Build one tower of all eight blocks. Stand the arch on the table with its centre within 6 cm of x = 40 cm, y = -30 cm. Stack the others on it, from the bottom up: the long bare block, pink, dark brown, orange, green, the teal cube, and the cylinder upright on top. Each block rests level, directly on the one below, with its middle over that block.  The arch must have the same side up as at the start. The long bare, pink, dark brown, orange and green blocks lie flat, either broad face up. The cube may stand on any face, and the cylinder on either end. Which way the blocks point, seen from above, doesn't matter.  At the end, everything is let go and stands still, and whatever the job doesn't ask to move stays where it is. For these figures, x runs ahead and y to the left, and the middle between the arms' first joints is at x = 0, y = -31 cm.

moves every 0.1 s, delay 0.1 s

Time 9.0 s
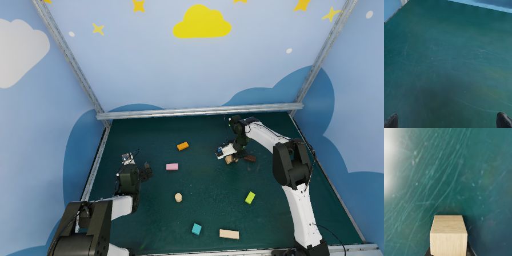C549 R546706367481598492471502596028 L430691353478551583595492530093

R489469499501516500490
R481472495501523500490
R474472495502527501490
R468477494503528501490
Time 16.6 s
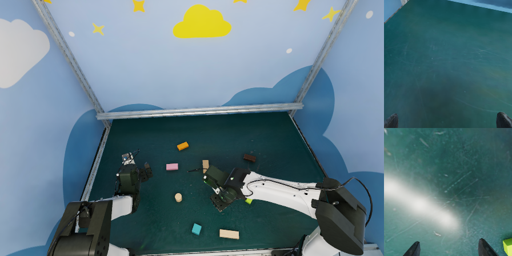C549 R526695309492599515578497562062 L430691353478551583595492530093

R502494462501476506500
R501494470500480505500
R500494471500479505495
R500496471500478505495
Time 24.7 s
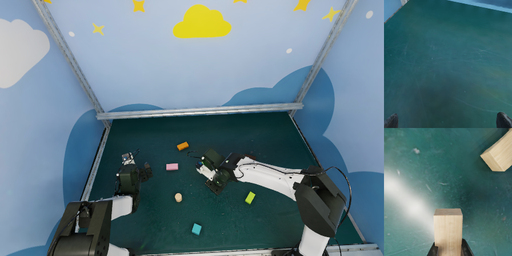C549 R517695330483597515570501572024 L430691353478551583595492530093

R498493535500523500490
R495493541500527500490
R496494542500529500490
R498494538500529500490
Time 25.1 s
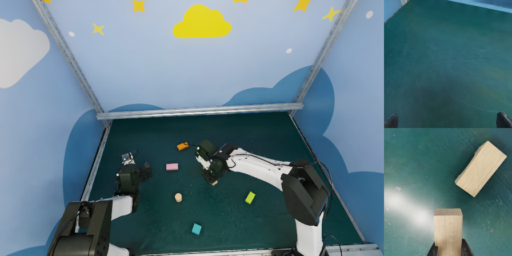C549 R514694341486597518584501555024 L430691353478551583595492530093

R500495535499530500490
R501495531499530500490
R502496529500530500490
R505497520500523499490
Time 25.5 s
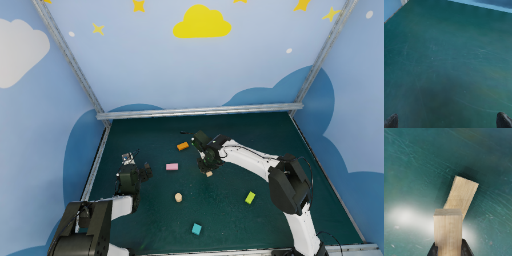C549 R511693350490597521594503534024 L430691353478551583595492530093

R506499517500521499490
R505499516500519499490
R504499517500517499490
R505501515500514499490
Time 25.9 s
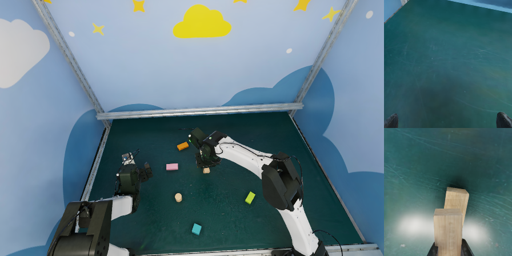C549 R510694355494597522599503514024 L430691353478551583595492530093

R506502513500511499490
R506503512501509499490
R506504511501507499490
R505504509501505499490
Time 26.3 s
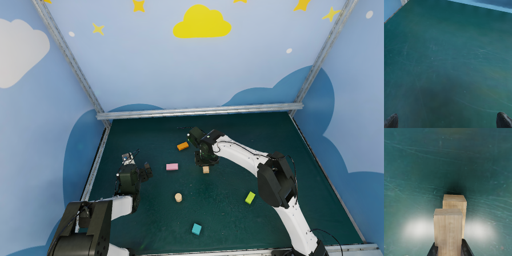C549 R510696356496598521600502506024 L430691353478551583595492530093

R505502509502504499490
R504501509502503499490
R504500509502502499490
R504500509
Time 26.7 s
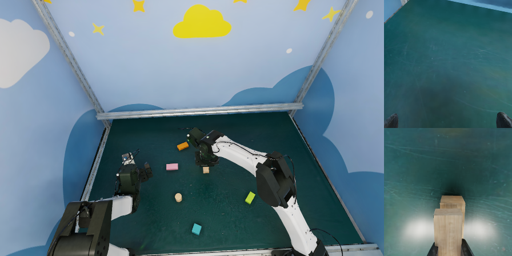C549 R510697356497598521600502505024 L430691353478551583595492530093

R503499509
R503499509502502500490
R503498509502502500490
R503498509
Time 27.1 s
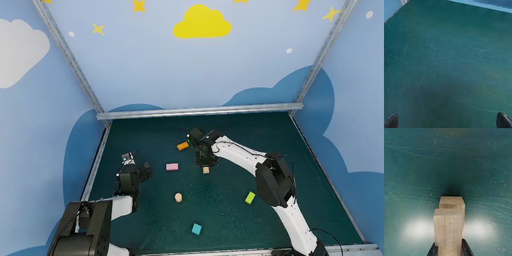C549 R510697356498598521600502504024 L430691353478551583595492530093

R502497507
R500498504
hold
hold
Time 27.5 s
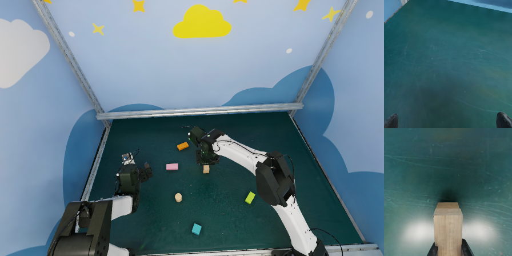C549 R511697359498597522600501503024 L430691353478551583595492530093

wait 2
R500504499
R500508498499500499490
R501511498
R502513496497500497490
R502510496498500498490
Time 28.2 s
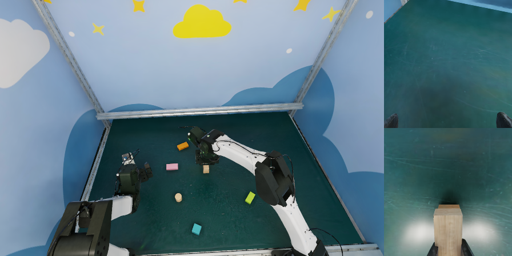C549 R511699359498598522600501502024 L430691353478551583595492530093

R502507496
R501502496499499499539
R501501497499499499539
R501501497499499499532
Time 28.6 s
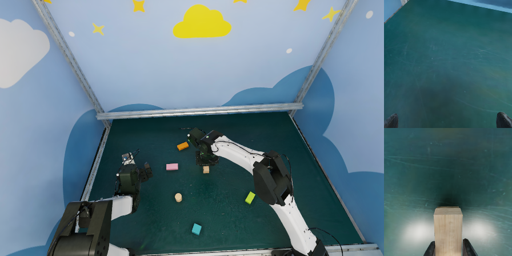C549 R511700359499598521600500502045 L430691353478551583595492530093

R501501497
R501501497
R501501497
R502501497
R501486495 L506494501497506502500
R500471493 L513489502495513505500
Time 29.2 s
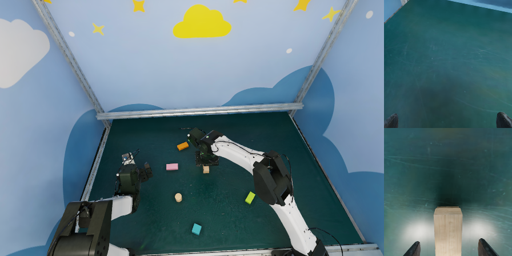C549 R511700359499598521600500502062 L430691353478551583595492530093

R500469494 L514487503495513505500
R510465499501495501500 L521485506495517506494
R523467500500490500500 L527490505493519507494
R523468500501490501500 L525495503493517507500
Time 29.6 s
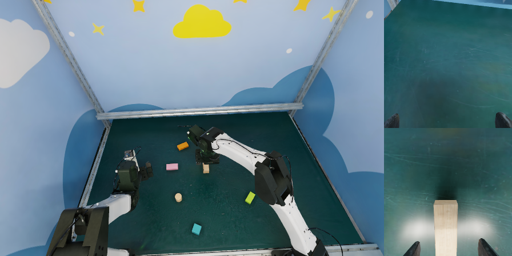C549 R513695358501598519600498506062 L435688354486554583598498518088

R532471505502488502500 L528496503492519507500
R536479506502486503500 L528498502492520508500
R528486504502486503500 L524497503493517506500
R527489508503485505500 L526498503493519507494
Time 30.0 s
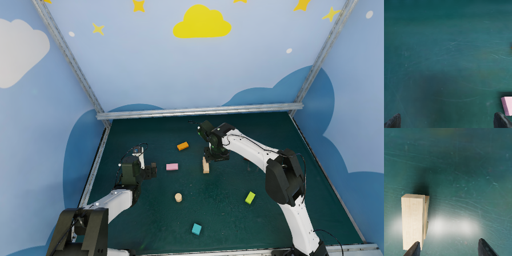C549 R526692359502598518599496514062 L442687356497559580600504501088

R526490510504482506500 L527502502491521508494
R518488508504485506500 L523503501493518506500
R521486511505484506500 L524505501491519507500
R522487512505482506500 L526508499490521507500
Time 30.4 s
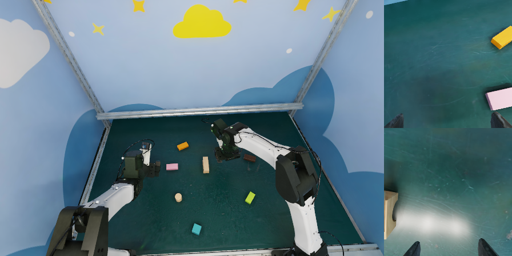C549 R535694361500599517597496525062 L447686357505563577599509486082

R527489509504480506500 L529506501489524509494
R531489511505479506500 L530506501489526509494
R529489511505478506500 L529507498488527509494
R525489510505477506500 L528509496487527509500
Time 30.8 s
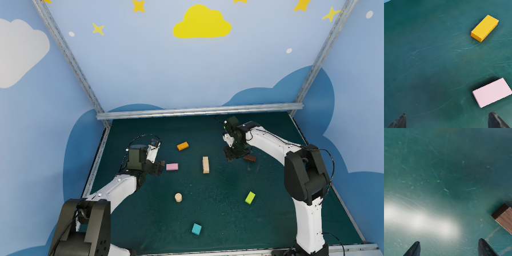C549 R548695364495599516592498540062 L455686360516571569592515463076

R521489509505476506500 L527510494487527509500
R521490508505476505500 L526510493487528509500
R519490507505476505500 L524511492486528509494
R518490506505477505500 L522512491486528509494
